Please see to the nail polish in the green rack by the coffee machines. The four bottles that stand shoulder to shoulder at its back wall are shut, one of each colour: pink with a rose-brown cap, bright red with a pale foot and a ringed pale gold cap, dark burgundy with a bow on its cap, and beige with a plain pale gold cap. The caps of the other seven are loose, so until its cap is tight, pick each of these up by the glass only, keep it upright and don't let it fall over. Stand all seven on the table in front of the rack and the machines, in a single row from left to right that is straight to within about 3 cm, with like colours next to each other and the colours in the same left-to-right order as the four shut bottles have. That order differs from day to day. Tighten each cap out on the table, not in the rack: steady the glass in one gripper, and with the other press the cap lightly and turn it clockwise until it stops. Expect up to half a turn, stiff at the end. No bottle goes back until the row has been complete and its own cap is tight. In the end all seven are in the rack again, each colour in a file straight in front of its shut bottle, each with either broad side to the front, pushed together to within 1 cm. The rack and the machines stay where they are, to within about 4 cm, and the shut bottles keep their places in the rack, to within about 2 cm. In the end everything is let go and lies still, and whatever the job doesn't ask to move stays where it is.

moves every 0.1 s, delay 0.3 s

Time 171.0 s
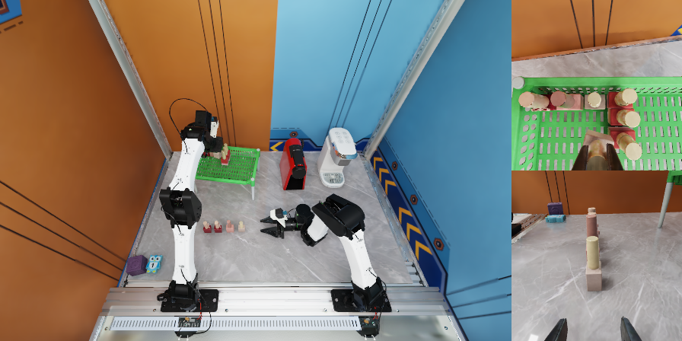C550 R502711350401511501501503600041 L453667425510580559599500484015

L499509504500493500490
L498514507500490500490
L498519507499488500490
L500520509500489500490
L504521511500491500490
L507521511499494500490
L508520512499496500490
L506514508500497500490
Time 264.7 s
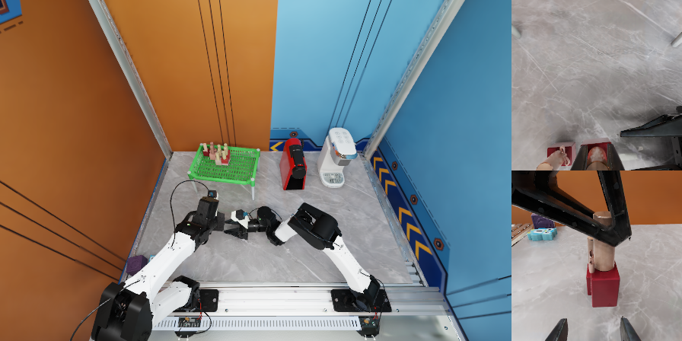C550 R463711349401511501501502600041 L457693355506577564600499491016

R493502500 L481456526495506502490
R486502500 L479465537496507502490
R479502502 L476482547496507501490
R473505500 L477491553498507501490
R473513499498499497500 L480495557499507500490
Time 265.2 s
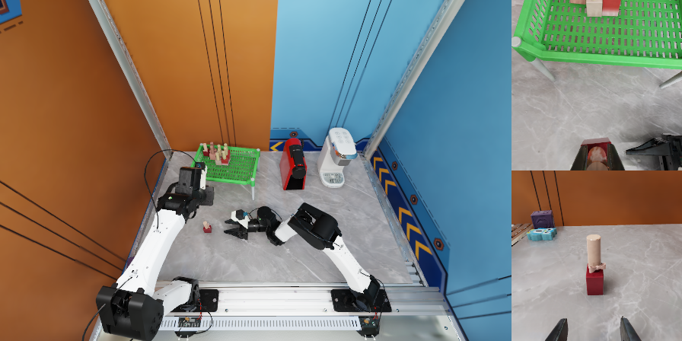C550 R463711349401511501501502600041 L449667366506576565600500491016

R476519499497500496500 L482493560501507500490
R484520500496500495500 L486490561503506499490
R492518500497500496500 L489490560504505499490
R496516500497500496500 L493492557503504499490
R497515500498500497500 L496493555502503500490
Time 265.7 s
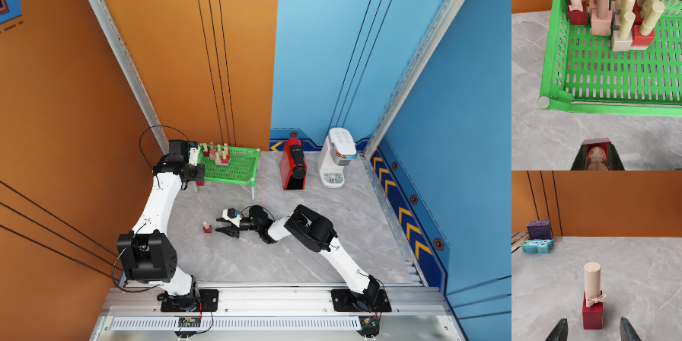C550 R454708349400508501501500600041 L439667390507579560599500488016

R497514500498500497500 L496495554
R497513500498500497500 L496496552
R498512499 L497498545
R498507499 L498500536
R498503498 L499501518
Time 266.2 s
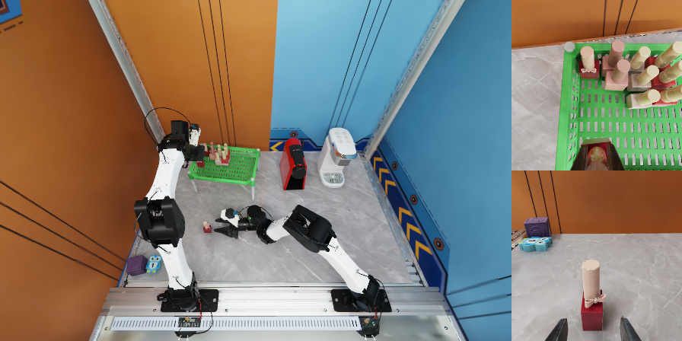C550 R453709350401510501501501600041 L436666415509578562599500485016

L500501504
L501501495
L501498497
L501495499
L501495500
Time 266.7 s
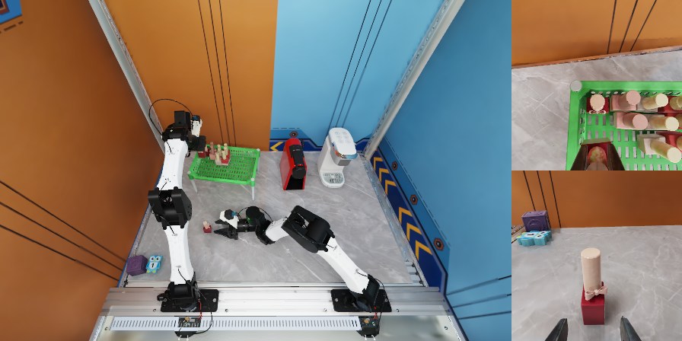C550 R452712349401513501501503600041 L435667427509578562599500485016

L501495501
L500496501
L500497501
hold
hold
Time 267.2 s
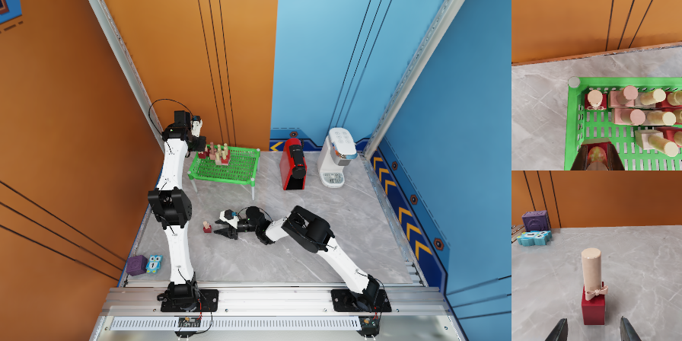C550 R452712349401513501501503600041 L436666427510578561599500484016

hold
L499501500
L499501500
L499502500
L499501500
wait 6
L501507505501501500490
L501513509501502499490
L502518513502504499490
L503517517503505500490
L504516518503504500490
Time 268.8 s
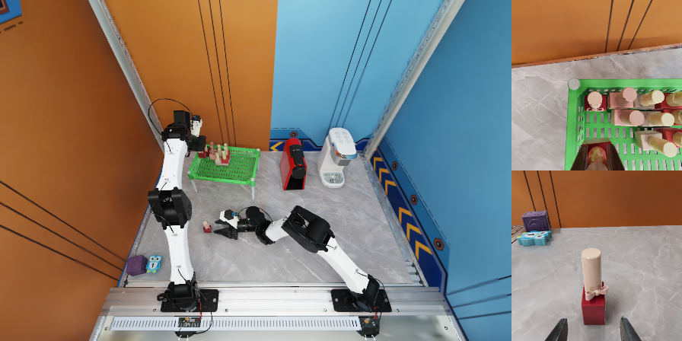C550 R452712349401513501501503600041 L436667427510578561599500484016

L505515517502502500490
L505511515
L505505515503501500490
L505500512504501500490
L505497509504501500490
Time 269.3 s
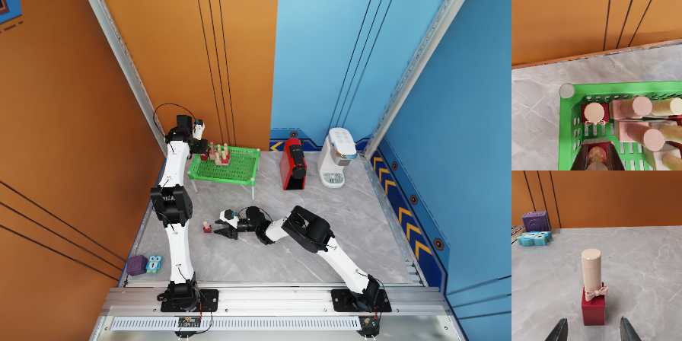C550 R452712349401512501501503600041 L436674431513578561598499481016

L506499506503501500490
L506502505
L506503503
L505501503
L505501501
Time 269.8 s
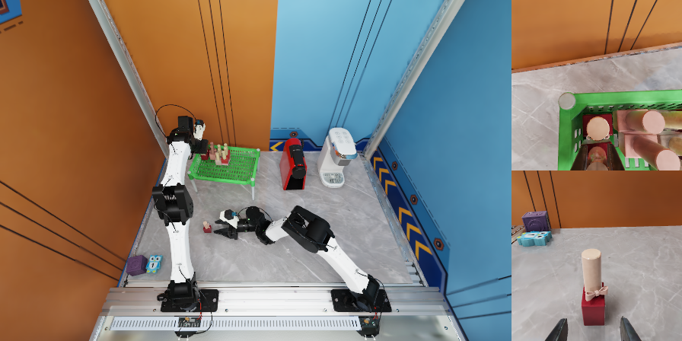C550 R452712349401512501501503600041 L436677434513578562598499481016

L506501499
L506501499
L506501499
L504502498
L503502497
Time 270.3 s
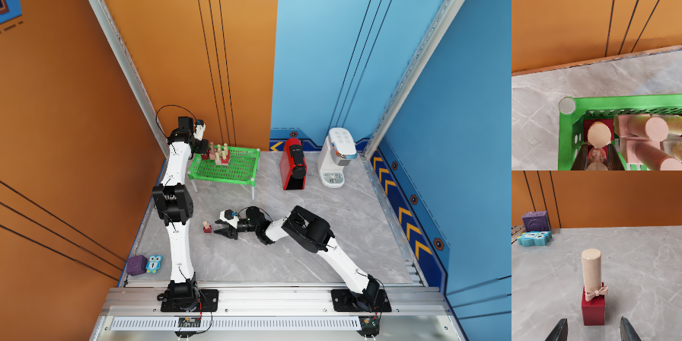C550 R452712349401512501501503600041 L436677435513577563598500481016

L502502497
L502502497
L502502497
L502502497
L502502497
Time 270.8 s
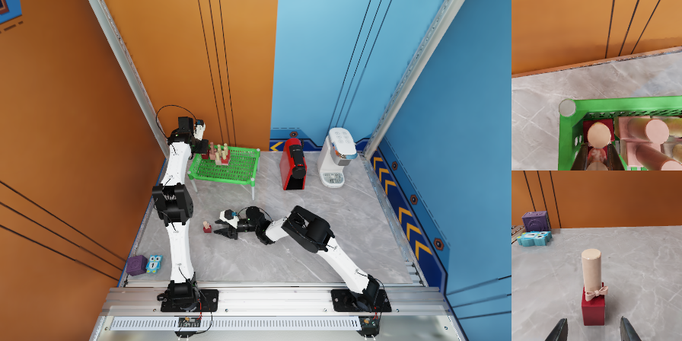C550 R452712349401512501501503600041 L436677435513576564598500480016

L502502498
L502501498
L502501498
L502501498
L502501498
L502501498
L501501498
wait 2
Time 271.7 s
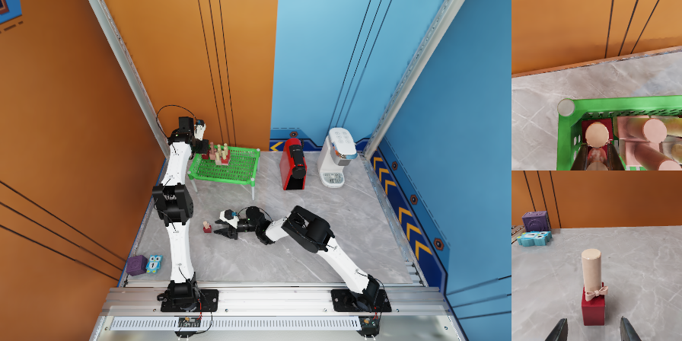C550 R452712349401512501501503600041 L436677435513576563598500480016

L498501500
L498501500
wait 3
R494501500 L498502500
R488502500 L499504500
R484504500 L499504500500500500514
R484506498 L499504500500500500509
R486509497 L497495493500500500506
R487509499 L495477491504500500500
